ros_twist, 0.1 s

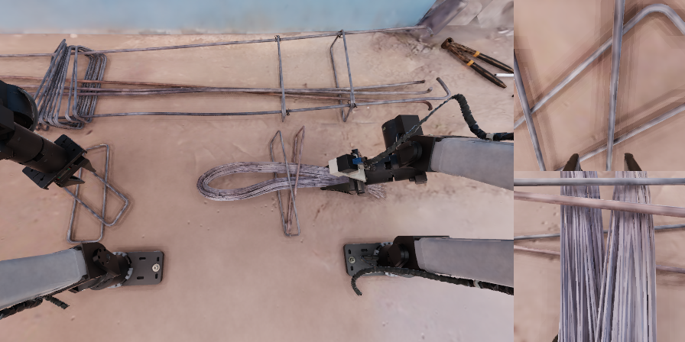R 189 -178 38, 0 82 -58, 100 0 0, 42. L 212 391 52, -6 -2 -100, 80 -60 -4, 32. Camera 59 8 567, 28 -3 -96, -3 -100 3

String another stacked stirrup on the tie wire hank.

right_twist: {linear: {x: 0.000, y: 0.000, z: 0.000}, angular: {x: 0.00, y: 0.00, z: 0.00}}
right_gripper: {position: 0.000}
left_twist: {linear: {x: -0.001, y: 0.002, z: -0.044}, angular: {x: 0.00, y: 0.00, z: 0.00}}
left_gripper: {position: 0.032}
